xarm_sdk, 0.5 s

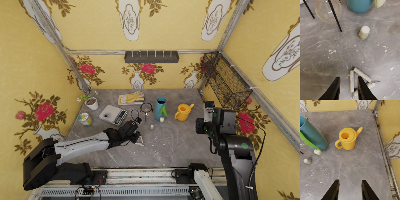R 212 -324 293, 70 -6 -71, -8 -100 0, 34. L 245 33 92, 49 -34 -80, -58 -81 -1, 27. Camera -60 -59 800, 64 0 -77, -1 -100 -1
right.set_servo_cartesian([211.7, -323.6, 293.3, 179.9, -44.8, -4.4])
right.set_gripper_position(327)
left.set_servo_cartesian([244.7, 32.9, 91.6, -179.4, -37.0, -35.8])
left.set_gripper_position(259)

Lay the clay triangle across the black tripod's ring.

right.set_servo_cartesian([211.7, -323.6, 293.4, 179.9, -44.8, -4.4])
right.set_gripper_position(324)
left.set_servo_cartesian([201.6, 62.3, 62.3, -179.5, -34.0, -39.7])
left.set_gripper_position(253)
